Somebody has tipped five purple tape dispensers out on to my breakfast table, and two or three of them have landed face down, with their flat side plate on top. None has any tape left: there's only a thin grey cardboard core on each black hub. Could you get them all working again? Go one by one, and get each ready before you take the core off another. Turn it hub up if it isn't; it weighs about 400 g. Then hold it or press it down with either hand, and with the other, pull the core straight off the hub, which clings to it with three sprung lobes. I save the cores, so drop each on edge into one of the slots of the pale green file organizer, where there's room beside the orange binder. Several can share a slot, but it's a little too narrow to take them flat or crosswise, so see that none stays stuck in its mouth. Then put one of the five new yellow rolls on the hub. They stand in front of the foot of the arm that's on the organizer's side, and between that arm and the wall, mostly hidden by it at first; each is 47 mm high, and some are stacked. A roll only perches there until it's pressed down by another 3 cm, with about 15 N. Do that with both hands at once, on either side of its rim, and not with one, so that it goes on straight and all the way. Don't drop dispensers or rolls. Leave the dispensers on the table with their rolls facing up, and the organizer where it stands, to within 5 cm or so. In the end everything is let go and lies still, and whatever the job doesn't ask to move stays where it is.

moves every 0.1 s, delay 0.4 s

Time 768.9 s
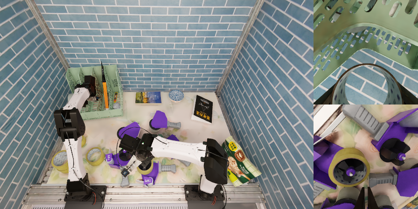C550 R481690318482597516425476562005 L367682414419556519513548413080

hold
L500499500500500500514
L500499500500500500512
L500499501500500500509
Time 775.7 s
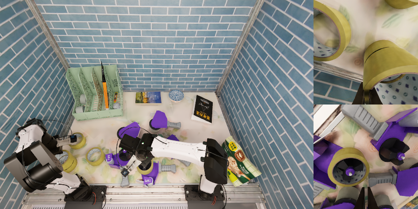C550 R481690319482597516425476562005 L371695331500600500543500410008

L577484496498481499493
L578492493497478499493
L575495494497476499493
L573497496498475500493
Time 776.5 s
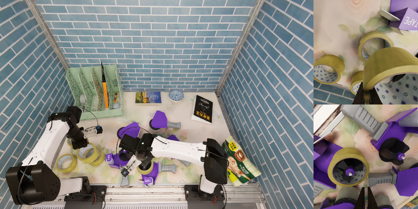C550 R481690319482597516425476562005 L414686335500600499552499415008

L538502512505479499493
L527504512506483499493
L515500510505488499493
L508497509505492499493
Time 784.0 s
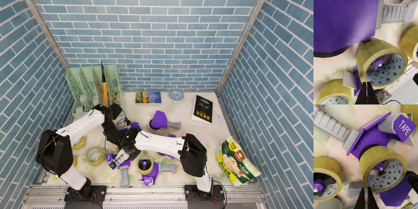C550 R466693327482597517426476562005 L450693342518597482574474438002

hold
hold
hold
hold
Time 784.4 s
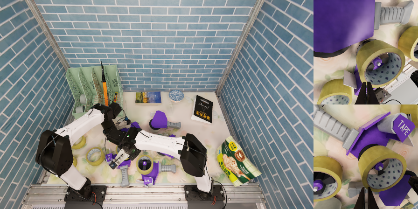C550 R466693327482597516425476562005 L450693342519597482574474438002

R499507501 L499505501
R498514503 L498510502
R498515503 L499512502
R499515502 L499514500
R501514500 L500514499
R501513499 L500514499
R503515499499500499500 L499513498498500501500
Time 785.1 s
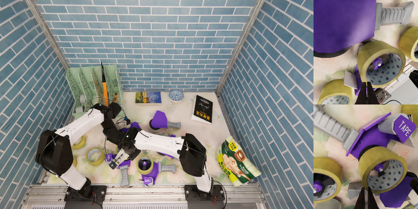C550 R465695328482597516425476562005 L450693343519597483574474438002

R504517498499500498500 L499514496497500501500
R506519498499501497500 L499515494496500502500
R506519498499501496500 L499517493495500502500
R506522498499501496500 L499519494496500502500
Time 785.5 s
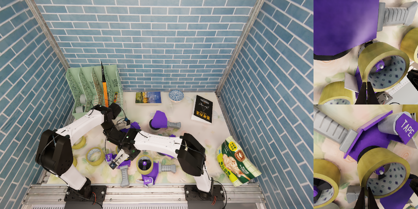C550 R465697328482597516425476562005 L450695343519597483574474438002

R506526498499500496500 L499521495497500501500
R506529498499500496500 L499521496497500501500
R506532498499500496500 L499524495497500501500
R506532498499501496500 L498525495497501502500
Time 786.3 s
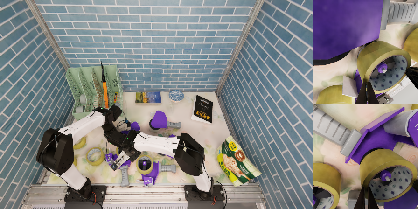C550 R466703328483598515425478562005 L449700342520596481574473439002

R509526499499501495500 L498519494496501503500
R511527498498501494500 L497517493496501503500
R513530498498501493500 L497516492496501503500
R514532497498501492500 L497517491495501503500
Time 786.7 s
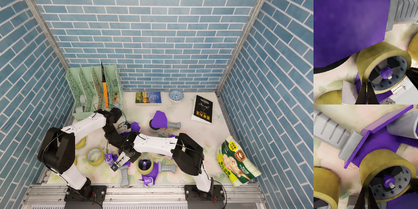C550 R465705328482597515425477562005 L449704342519596481574473439002

R514532497498501492500 L497517490495501503500
R515532497498501492500 L497517490495501503500
R514532497498501492500 L497517490495501503500
R514531497498501492500 L497516491495501503500
R514531497498501492500 L497516491495501503500
R514532497498501492500 L497516490495501503500
R514531497498501492500 L496516491495501503500
R514531497498501492500 L496516491495500503500
R515532497498501492500 L496516491495500503500
R511524498499501494500 L498509497499500502500
R508516499499501496500 L499502503502500501500
R505501500500501498500 L499484503502498500500
R501485500501500500500 L498467504502497500500
R502476501500506502500 L478455504502488501500
R501467501500511505500 L459448504502478500500
R505467503498519507500 L437457498501471501500
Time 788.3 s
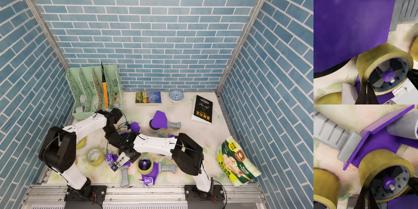C550 R465705328482597515425477562005 L449704342519596480574473439002

R509466504497526510500 L429467494499469501500
R511466507497530512540 L428476493498470501500
R512468509497532513540 L429481494497471501500
R516476509496532512540 L429483496499472501500
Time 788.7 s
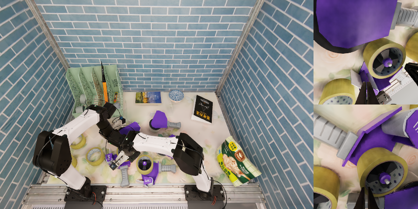C550 R465701328483597515429477567005 L439692345523597488584474453002

R519484510495532512521 L429483498500473501500
R520489511495533512512 L429487498501473501500
R518489513495533514500 L429491499500474501500
R515490513496533515500 L438500499499477501500
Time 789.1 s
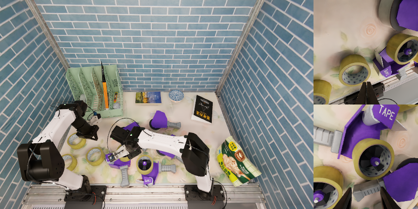C550 R468693331477596518454473584053 L414686344527596494595473488002

R513491514497532516500 L446506500499480501500
R511494514497532516500 L465512500499486501500
R511496514497532516500 L477514503500489502500
R509499515498533516500 L488510505501494502500
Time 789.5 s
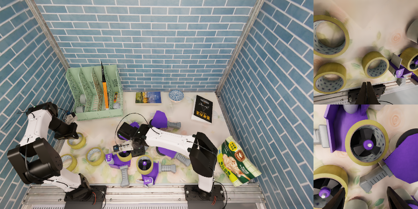C550 R475693335476595520484476596064 L389683344527596505594473520002

R508501515498533516500 L493507503500496502500
R505503514499532516500 L496505501499497501500
R503504515499532516500 L497504500
R500503514500530515500 L497504500
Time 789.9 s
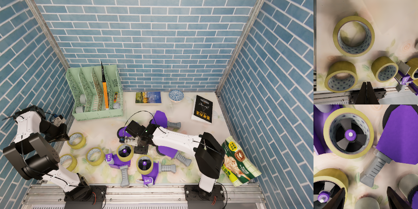C550 R480695339474594523515480597064 L381686344526596507591473531002

R498501513501527514500 L497504499
R496498512502522512500 L498503499
R497497510503518509500 L498502499
R498496509504513507500
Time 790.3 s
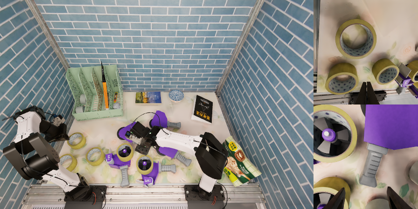C550 R483700341473593525544488589064 L381687345526596508591473532002

R500496507504509505500
R502497506504506503500
R502496506504504502500
R502496505504504502500
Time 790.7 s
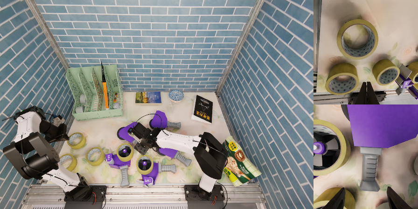C550 R482701343470591529558493581064 L380687345525597507590474534002

R501496504504503502500
R501495503503502502500
R500493503502501502500
R499494502
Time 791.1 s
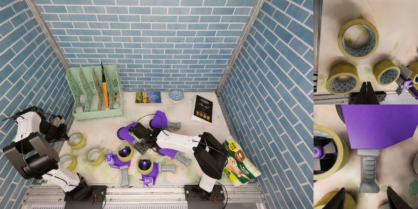C550 R482701344470590531561493579064 L380688344525597507590474534002

R499497500
hold
hold
hold
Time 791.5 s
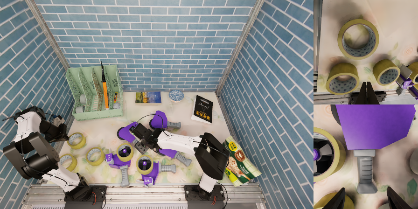C550 R482700345469589534563492577064 L380688344525597507590474534002

R498505501
R496511503
R492520505
R489530506
R490537506
R492536506498499498500
R493531506
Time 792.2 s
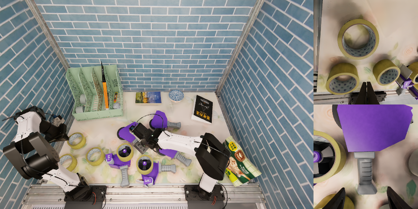C550 R481700346468588535563493577064 L380688344525597507590474534002

R493527507
R493528506
R493529506
R494528505499498498500
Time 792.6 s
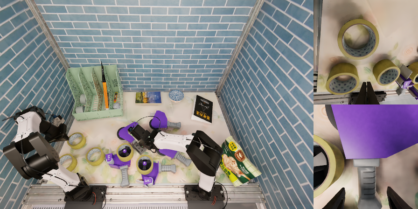C550 R478708348468588535563492577064 L380688344525597507590474534002

R494525504499498498500
R495518503
R496513502
R497510501
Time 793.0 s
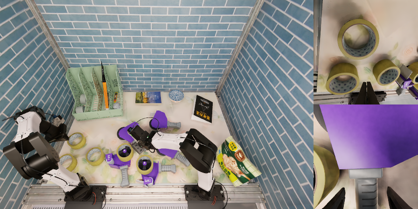C550 R477713350469588535564492577064 L380688344525597507590474534002

R498510501
R498510500499498499460
R498510500499498499460
R499509500499498499460
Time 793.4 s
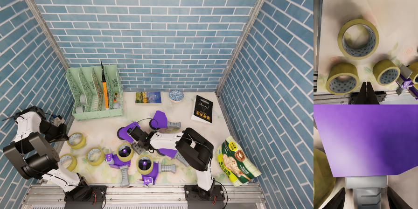C550 R476716351469588535564492577064 L380688344525597507590474534002

R499508499498498499469
R499507499498498499469
R499507500499498499469
R500499499 L505499502503502499523
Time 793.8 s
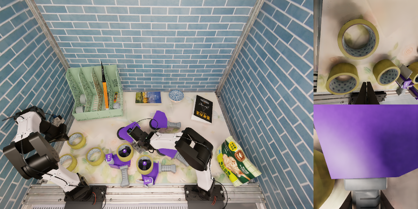C550 R476716351469588535564492577032 L380688344525597507590474534002

R500490499 L509497505506504499523
R500480498 L518494511512507498513
R500470498498500499490 L524489517518511498500
R499464499494501504490 L532483524525514498500
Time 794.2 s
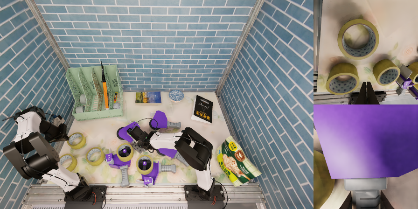C550 R475716351468588535563492577032 L380688344525597507590474534013

R498458502491503510490 L538479529530517497500
R496449508486506517490 L541478532532518496500
R493440513483508522490 L541478534533519496500
R490433517481510526490 L541478535534519495500
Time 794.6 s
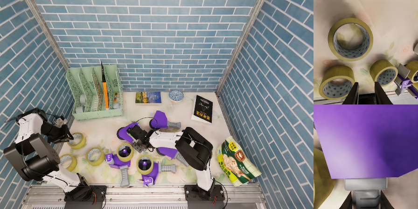C550 R476714350471591531562493578032 L385688346529595514591468526025

R486428518481510529490 L541477536535519495500
R482426517481509531490 L541475536536519495500
R480426516480507531490 L542473536536519496500
R479428515480506531490 L542471536537520496500
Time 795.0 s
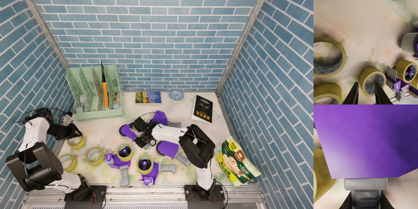C550 R479709354465592516569514571032 L398685352538587531591459502025

R480433515479506531490 L542469535538520495500
R482439514477505530490 L542469535538519495500
R483441512476505530490 L542468534538519495500
R483439513476505530490 L543465534539519495500
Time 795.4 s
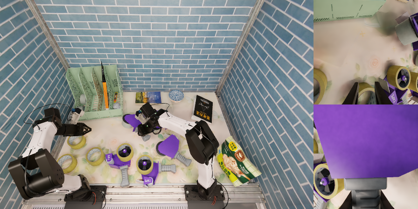C550 R479694362446584504571543555032 L411682359549574545587457476025

R483434513477504531490 L542463534539519495500
R483430514478504533490 L543462533540519494500
R484428514479504533490 L543463532539519494500
R485427514479504534490 L543466530538519493500
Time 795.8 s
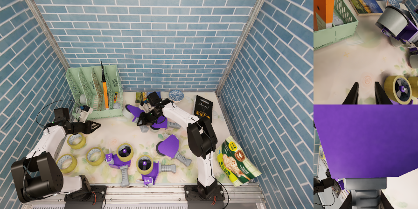C550 R478686370430571493566568533032 L423680367562557554578462450025

R485425516480504534490 L543465529538519494500
R485423517482503534490 L543463527539519494500
R487422517484502534490 L543462525540519494500
R489428513488500531490 L539464520537517494500
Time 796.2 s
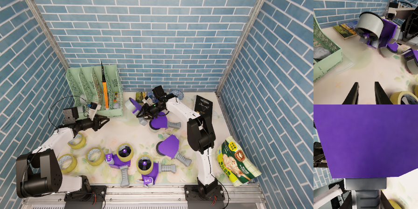C550 R476677377416552488552585504032 L436676375574537555566475429025

R492437507491498527490 L535465516535515495500
R494444501496496522490 L528464511531512496500
R496448498501495518490 L522463509528510497500
R497454494506494514490 L514466505522507497500
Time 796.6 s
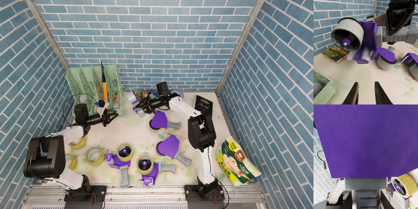C550 R474666386405529492530593477032 L448675383585519549551491415025

R498460492509494511490 L509471502517505498500
R499466491510494509490 L507477500513503499500
R500470490510494508490 L506480500510503499500
R500471490510494508490 L506482500509502500500
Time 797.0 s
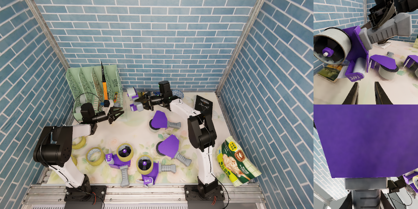C550 R472660389402516493517592465032 L454671387590507544544505410025

R500472490511494507490 L506483500508502500500
R500473492511495507490 L505485501508502500500
R500476494510497505490 L503488500506501500500
R501479496508498504490 L501493500504501500500
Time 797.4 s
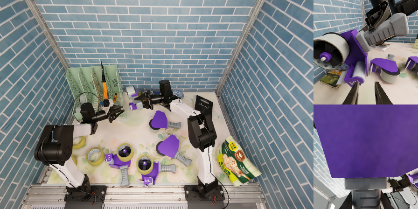C550 R472658389401513492515592464032 L454669387590505543543509410025

R501483497506499503490 L500497500
R501485498505500502490
R501486498504501501490
R501489499503501501490
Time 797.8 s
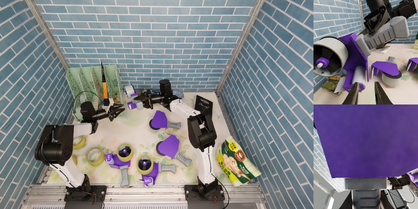C550 R472656387401510488513594469032 L456666387591502542541514410025

R501494500
hold
R499504502
R499505502
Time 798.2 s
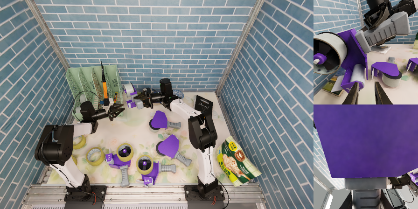C550 R472652386401508487511596473032 L456666387591501541541515410025

R499505503
R500505503
R500504503
R499504502
R499504502
R499504502
R500504502
R500504502
R500504502
R499504501
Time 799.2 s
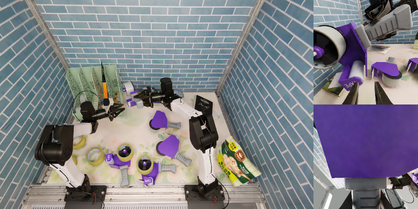C550 R472650386401508488511596474032 L456666387591502541541515410025

R499504501
R499504501 L504498501
R500503501 L508497503
R500504501 L514494506502500500500
R500503501 L519493508502500499500
R499503500 L517496509
R499503500 L513502509
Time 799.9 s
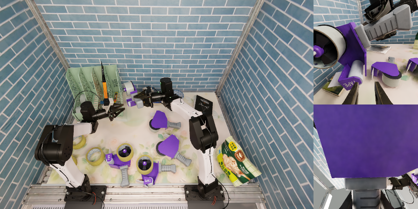C550 R472650387401508488511596474032 L456665387591502541540515410025

R500503501 L509506510
R500502501 L509507510498498500500
L511507510
L512507510
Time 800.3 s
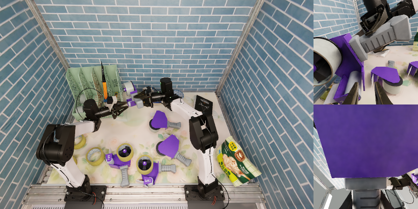C550 R472651387401508488511596474032 L462661388592500538538518409025

L509508508497498500500
L508509508497498500500
L507509509497498500500
L509509509498498500500
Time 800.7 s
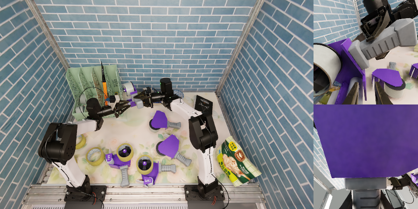C550 R472652387401508488511596473032 L466661390592499538538519409025

L507509508497498500500
L507509507497498500500
L507508508498498500500
L507508508498498500500
